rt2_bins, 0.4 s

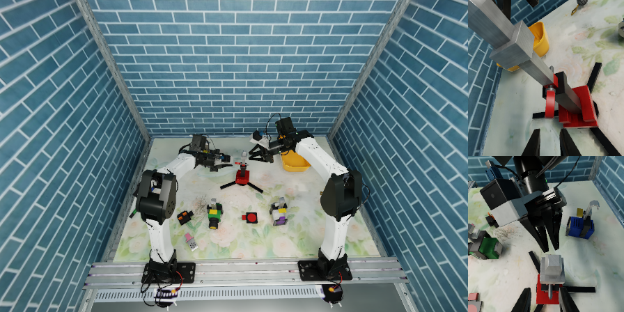R 412 -31 223, 6 85 -52, 100 -7 -1, 28. L 430 64 147, 17 -87 -46, -87 8 -48, 21. Camera -127 61 877, 64 -2 -77, -2 -100 1

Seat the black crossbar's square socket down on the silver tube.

0 128 128 129 127 128 128 178 129 128 127 127 128 129 197
